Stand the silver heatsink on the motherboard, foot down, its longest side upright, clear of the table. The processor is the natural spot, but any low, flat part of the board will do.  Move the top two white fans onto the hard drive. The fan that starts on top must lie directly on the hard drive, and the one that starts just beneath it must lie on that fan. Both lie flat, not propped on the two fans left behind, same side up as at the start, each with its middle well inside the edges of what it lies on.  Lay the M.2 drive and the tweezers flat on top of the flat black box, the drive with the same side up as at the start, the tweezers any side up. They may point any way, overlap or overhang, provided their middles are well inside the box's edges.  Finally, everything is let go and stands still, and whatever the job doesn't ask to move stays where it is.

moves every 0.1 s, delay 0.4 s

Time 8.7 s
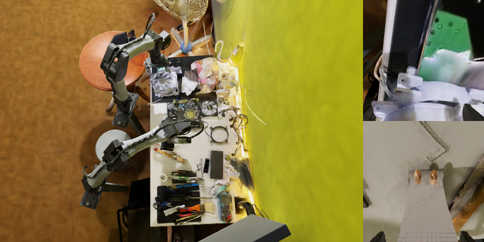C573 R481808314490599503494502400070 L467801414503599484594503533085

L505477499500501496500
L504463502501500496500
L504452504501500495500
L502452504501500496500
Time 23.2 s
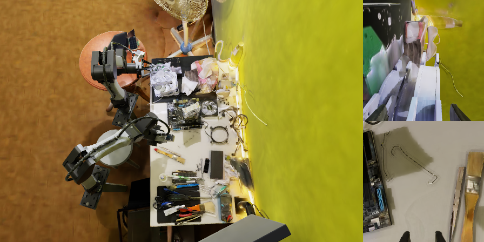C573 R479800315561579496480511403023 L461797416599512507512401504060

R496497484495510504500 L501491502501501494500
R497497485495510503500 L501493502501501496500
R498496487496508502500 L501496500
R498495490497506500500 L501498499
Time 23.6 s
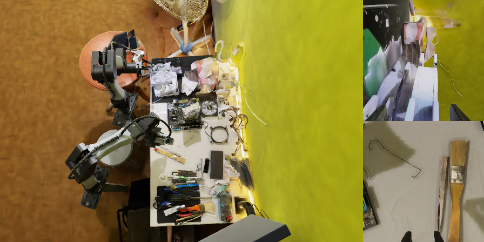C573 R477801312554583488470506405022 L461796417599510507510401503060

R500494492497504499500
R501494494497504499500
R501494494497503499500
R501494494497503499500
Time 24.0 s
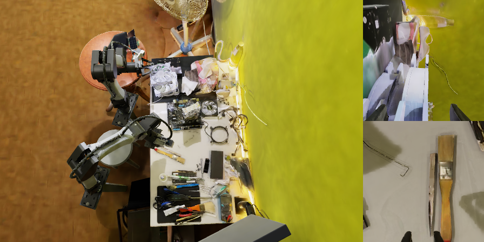C573 R476802310550585483465503406022 L461794417600506506506400503060

R501495495498502499500
R501497497
R501498498
hold
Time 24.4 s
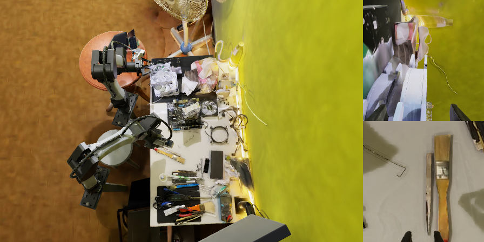C573 R476801309550585482463502407022 L461794418600505506505400502060

hold
hold
hold
hold
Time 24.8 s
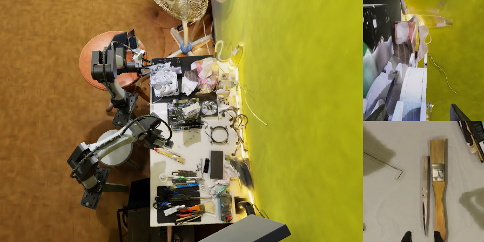C573 R476800308550584480462500408022 L461794417600505506505400503060

L499501500500500500460
L499501501500500500460
L500501501501500500460
L500501501500500500475
L500501502500500500476
L499501502500500500476
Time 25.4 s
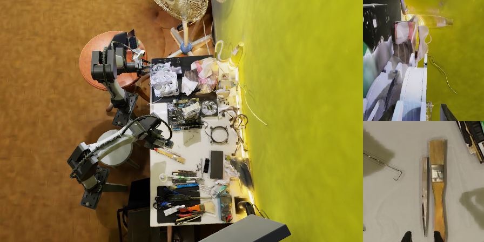C573 R476800308550584479462500408022 L461794417600505506505400502033

L499501502
hold
hold
hold
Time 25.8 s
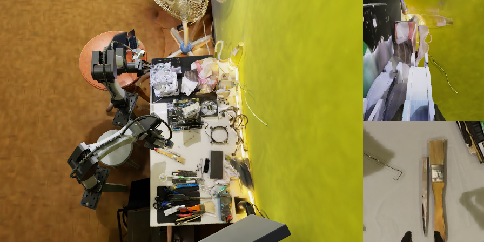C573 R476800308550584479462500408022 L461794417600505506505400502025

hold
hold
L501491502
L501483503
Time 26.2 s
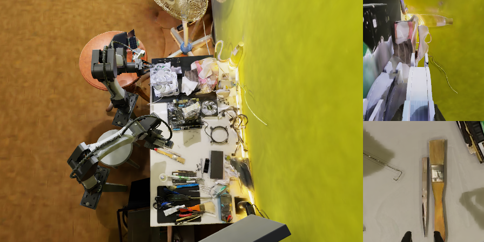C573 R476800308550584479462500408022 L461794417600505505505400502025

L503480514500502500490
L505480524500503499490
L508486535498504498490
L509493537496504498490
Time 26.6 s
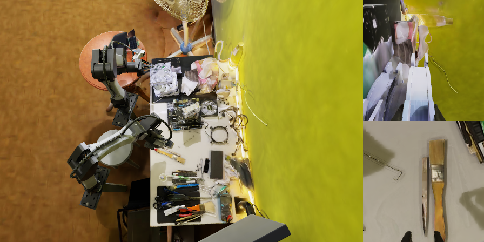C573 R476800308550584479462500408022 L461794417600505505505400502025

L509497538495504498490
R503507499 L509496540497504498490
R507514497 L509495542497504498490
R507515497 L507495528497503498490
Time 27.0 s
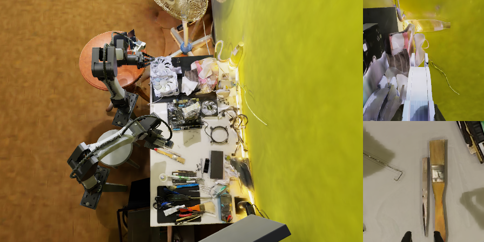C573 R477800308550584480462500408022 L463790427600507503507400497025

R510526495 L505504515497502498490
R512534494 L503512505497502497490
R510531494 L503512502497501497490
R506528496 L502516502499501497490
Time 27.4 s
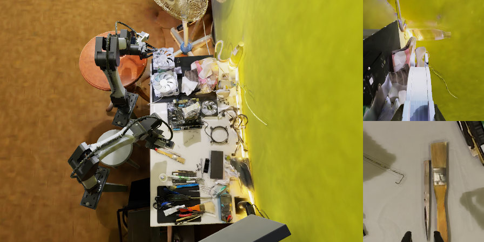C573 R478801308551584480461502408022 L466790441600508499508400498025

R504520500 L501515500
R502518501 L501519499
R500516500 L501515498
R498515499 L501512496
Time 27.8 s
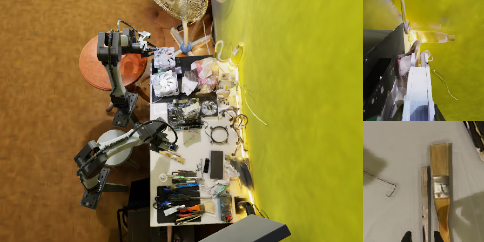C573 R482808305550584479460501409022 L467795444600508497508400502025

R497513499 L501509495
R496512498 L501509494
R496512498 L501509494499500497490
R496511498 L501506494498500497490
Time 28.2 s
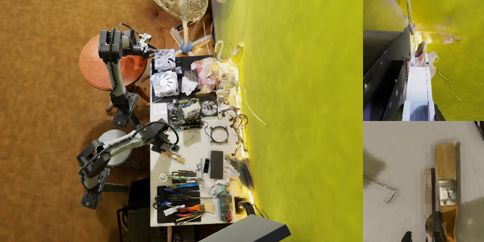C573 R484813306551584480460502408022 L467801445600508497508400501025

R496512498 L501505494498501497490
R495512497 L502506494497501497490
R495513497 L502507493497501497490
R495512497 L502504494
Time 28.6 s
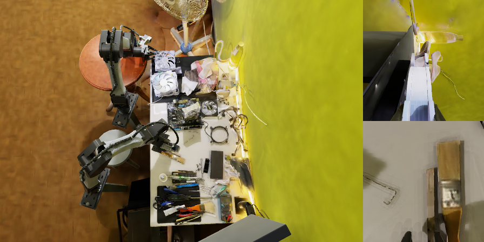C573 R484814306551584480461503408022 L467804445600508497508400499025

R495511497 L501503494
R495509497 L501502494
R494508497 L501502494
R494509497498499502500 L501502494
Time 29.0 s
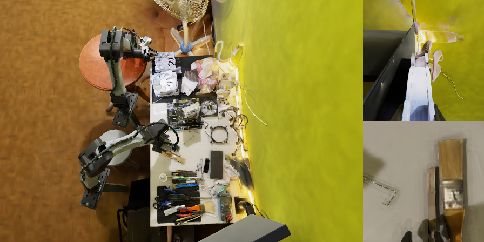C573 R484816306551584480461503408022 L467806444600507497507400501025

R494509497498499502500 L501503494
R494508496498499503500 L501502495
R493508496498499503500 L501501497
R493508497499499504500 L501501498
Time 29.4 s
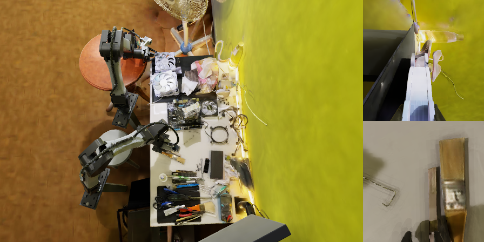C573 R485816306552583481461503408022 L467806444600507497507400501025

R493508497499500504500
R493508497499500504500
R493508497499500504500
R493508497499500504500
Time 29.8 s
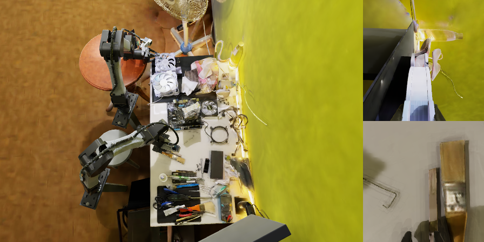C573 R485816306553583480461503408022 L467807443600505497505400501025

R493507497499500504500
R495504498499500503500 L499501501500500501520
R496502499500500502500 L499502501499500501520
R497500500 L499503501500500501517
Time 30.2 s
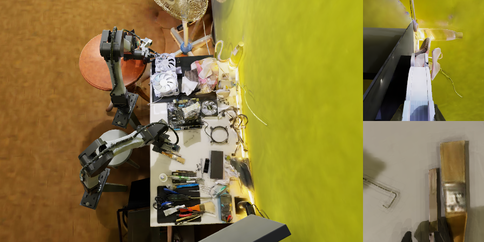C573 R485816306553582480461503408022 L467807442600505496505400501025

R497498500 L499503502
R496496499 L499502503
R494496498 L500501504503499500500
R492496497499500504500 L500500505503499500500
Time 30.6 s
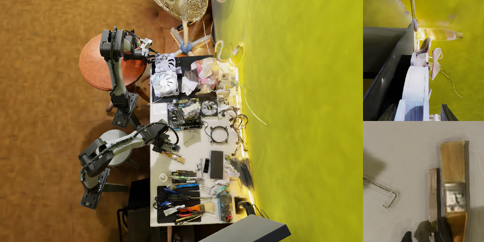C573 R485816306553582480461503408022 L467807442600505496505400503043

R492496498499500504500 L499499504
R493496497499500503500 L499498503
R493496497500500503500 L499497503
R494496497500500503500 L500497502
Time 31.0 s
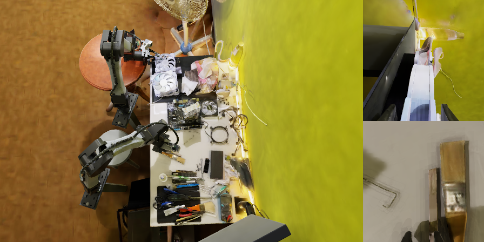C573 R485816306553582480461503408022 L467809442600505496505400503043

R493496498500500503500 L500497501
R493496498500500503500 L500497501
R495496498 L500497501
R500494500 L500497500
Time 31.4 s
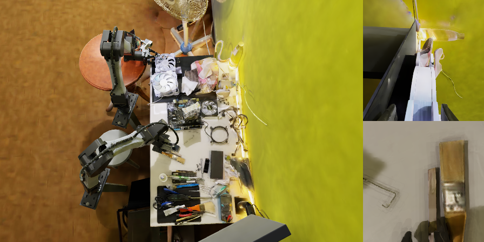C573 R485816306553583480461503408022 L467809442600505497505400503043

R504492502 L500497500
R505492502501500497500 L500498501
R506493502501501497500
R506493503501500497500
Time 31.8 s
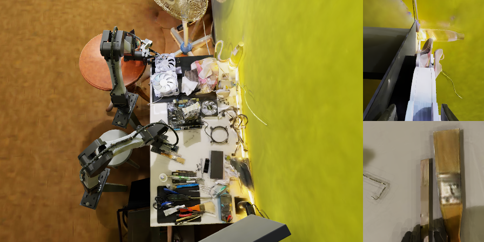C573 R482817305549585479462499408022 L467809442600505497505400503043

R507493503501500496500
R507495503501500496500 L491500501500497501505
R508498502501501497500 L483500501500494500505
R508500502501501497500 L471500502500490500509
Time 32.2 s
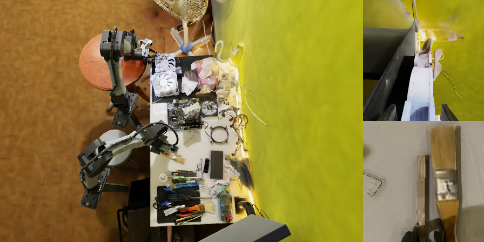C573 R481817304547586479462498408022 L467808442600505497505400502043

R509502502501500497500 L463501502500487500507
R509502502501500497479 L466499498501488500507
R508502501501500497479 L473498493501490500500
R506503501500500498493 L487494478501494500500
R505503501500500498495 L496491468
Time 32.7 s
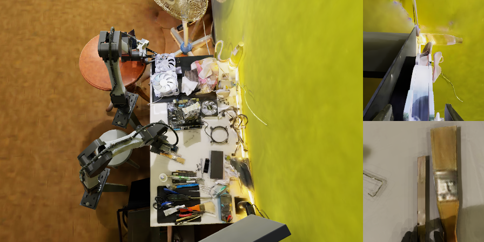C573 R481817304548585479462499408022 L462808443600505504505400502052

R504504501500500499495 L502488460
R504503501500500499495 L503487460
R503504501 L502488460
R502497501 L502491459
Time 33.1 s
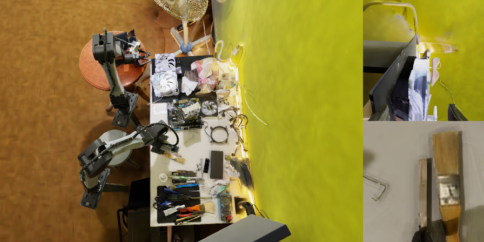C573 R482816305549585480461500408005 L454807439599506515505400504057

R501490502 L503492457
R500483502 L503493456
R500470502 L504496458
R498458501 L504498461
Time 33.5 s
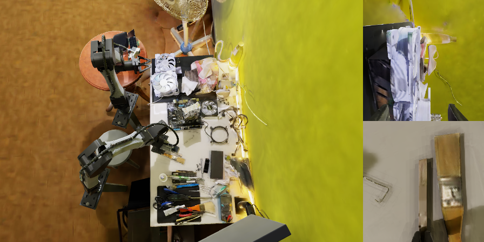C573 R483816305550585481461502408005 L455802426599506515505400502057

R498449501 L505501463
R501444497499498500495 L507501471498502500500
R504445493498496502495 L509500480498505500500
R501462491497495504495 L508500489498505500500
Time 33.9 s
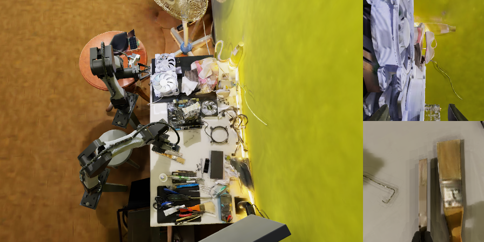C573 R484814306549585480461501408005 L456800415599506515506400501057

R510475485497490507495 L505501493498503499500
R518486481497483510495 L501501497
R516490485498485509495 L500501498
R522495488498480508495 L500501498
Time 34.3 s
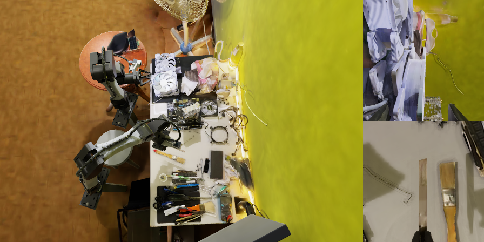C573 R486799307551584482463503407005 L458800406599506514506400500057

R523504490497476510495 L501501498
R517507496498478509495 L501501498497500499500
R523505492499477507495
R526502492499474506495
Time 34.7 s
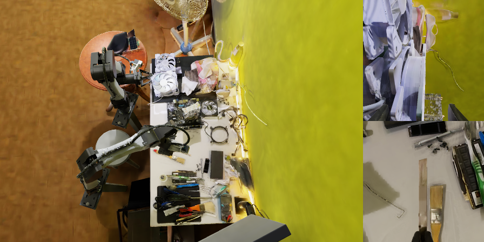C573 R495791299549586485471499404005 L459800404599506511506400500057

R533500492500470504495
R535502490499468502495
R532503489499467501495
R533502493499466499495
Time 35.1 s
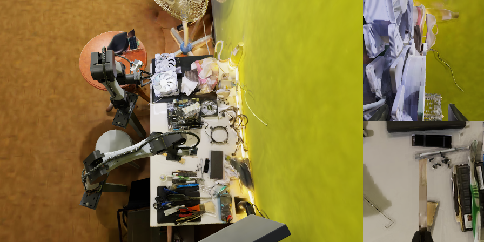C573 R502792294545589491489496401005 L459800404599506511506400501057

R535500496499466496495
R535499496500466495495
R534499496499466493495
R534498496499467492495
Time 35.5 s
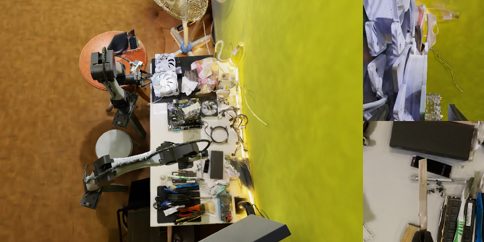C573 R512792288545590500511494401005 L459800404599506511506400503057

R532499497499467491495
R533498498499467490495
R531500498498468490495
R530502497498468489495
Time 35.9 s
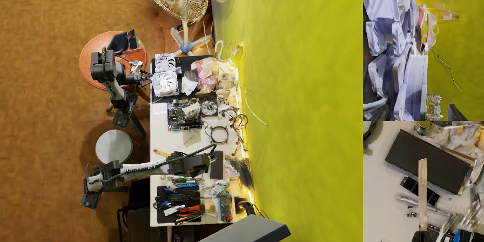C573 R525793281547588512541490409005 L459800404599506511506400503057

R522512500498472493496
R515519503499476496495
R509522506500481499495
R505519508501484500495
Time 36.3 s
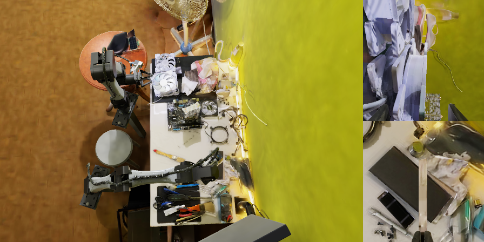C573 R537792276551583522562481424005 L459800404599505511505400503057

R501515510502489501495
R499512510503492502495
R497511509504494502495
R498513509504495503495
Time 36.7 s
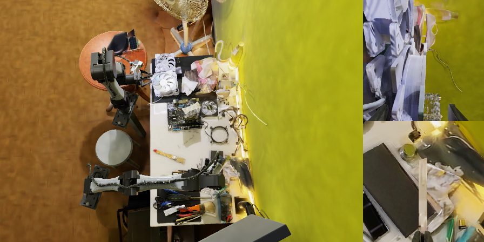C573 R543797272551581528574474438005 L459800404599505511505400502057

R497514509504496503495
R498516509504497504495
R497514508504497504495
R497511508504497503495
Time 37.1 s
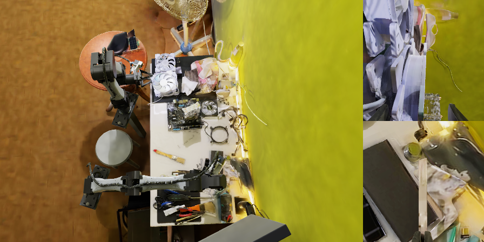C573 R544800273550581530578474443005 L459800404599505511505400502057

R497507508504497502495
R497504509504497502496
R497504508504497502495
R497504508504497502496
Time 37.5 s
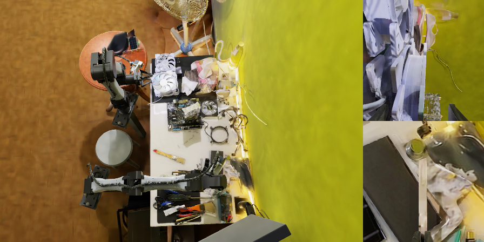C573 R544803273548582530579475443005 L459800404599505511505400502057

R497504508504497502496
R498504507504498501496
R498503505503499501496
R499501503
R499502501
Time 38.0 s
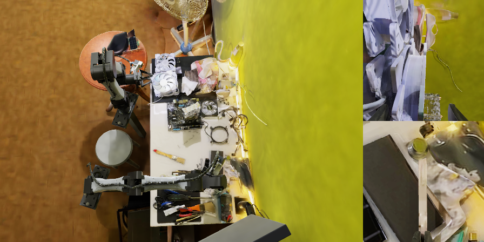C573 R544803273547583531579476444005 L459800404599505511505400502057

R500502500
R500502500
hold
hold
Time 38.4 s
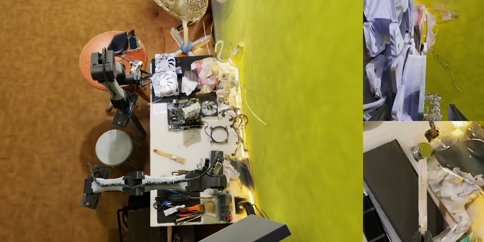C573 R543804275546582534580478445005 L459800404599505511505400502057

R500502499
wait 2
R501498499
R501498499
hold
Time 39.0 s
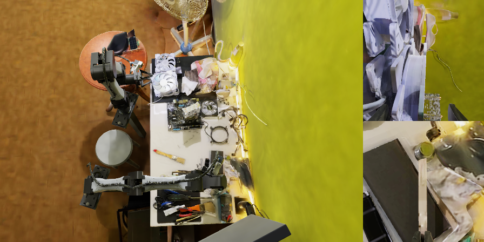C573 R543804275545582535581479445005 L459800404599505511505400502057

hold
hold
R500506499 L500500500500500500460
R500513498 L500500500500500500460
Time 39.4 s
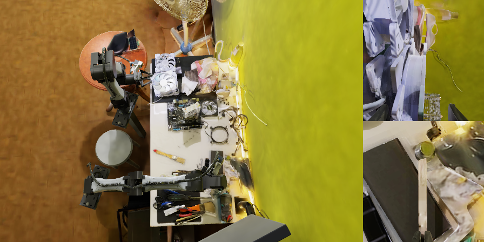C573 R543805275546582535581479445005 L459800404599505511505400502057

R500517498 L500500500500500500461
R503511498 L500500500500500500476
R506502498499500496496 L500500500500500500476
R506498498499500496496 L500500500500500500476
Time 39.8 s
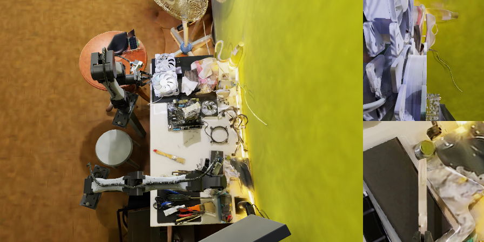C573 R543807275545582535581480445005 L459800404599505511505400502032

R504497498499500497496
R502497498
R500497498 L499491501
R499497498 L499482502
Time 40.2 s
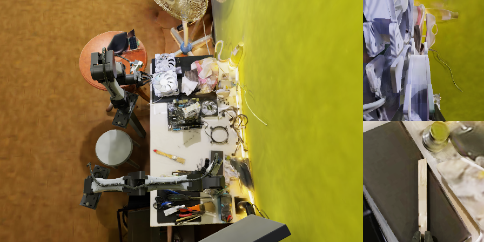C573 R542813275544583535581481444005 L459800404599505511505400502025

R498497498 L499481514500501500490
R498497498 L498483527
R498498498 L497491538498502500490
R498498498 L497496543497503500490
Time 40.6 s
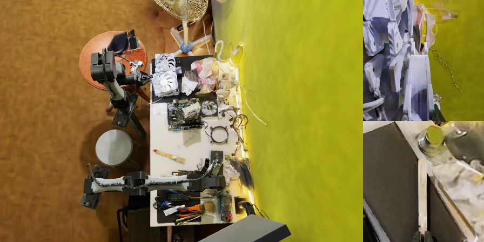C573 R543813275546582535580479445005 L459799404599505511505400502025

R498498498 L497499544496503500490
R498498498 L498500543498503500490
R499498499 L498499540
R499498499 L498499539498502500490
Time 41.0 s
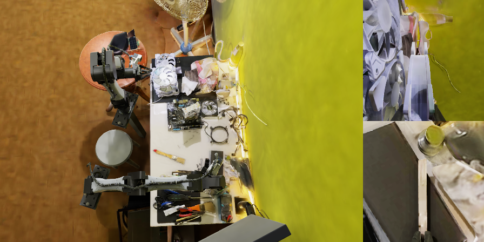C573 R543813275546582535580479444005 L459794412599506510506400500025

R499498499 L498500528497501500490
R499498500 L498501526496501500490
R500498500 L499502522495501500490
R500498500 L499502524496501500490
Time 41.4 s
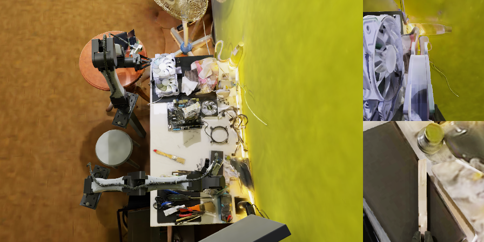C573 R543813275546582534580478444005 L458794426600506507506400499025

R501498501 L499502521497501500490
R501498501 L500506515497501500490
R501498501 L500509510496501500490
R501498501 L500512506496501500490
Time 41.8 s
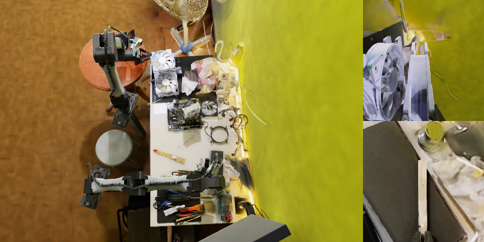C573 R543813274545583534580479444005 L457794436600506506506400499025

R501498501 L500511505497501500490
R501498501 L501510504
R501498501 L501510503
R501498501 L501511503
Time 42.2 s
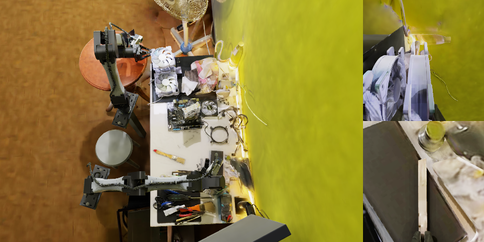C573 R543813274545583534580479444005 L457795441600505505505400499025

R501498501 L500511503
R501498501 L500510503
R501498501 L500508502496500500490
R501498501 L500506501496500500490
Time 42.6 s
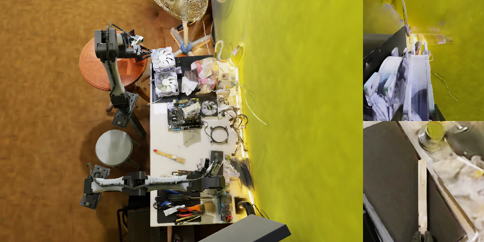C573 R543813274545583534580479444005 L457797441600505505505400500025

R501498501 L500506501496500500490
R501498501 L500506501496500500490
R501498501 L500505501496500500490
R501498501 L500503501
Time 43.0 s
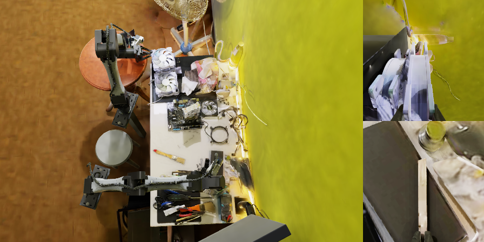C573 R543813274545583534580479444005 L458798442600505504505400498025

R501498500
R501498500
R501498501
R501498501
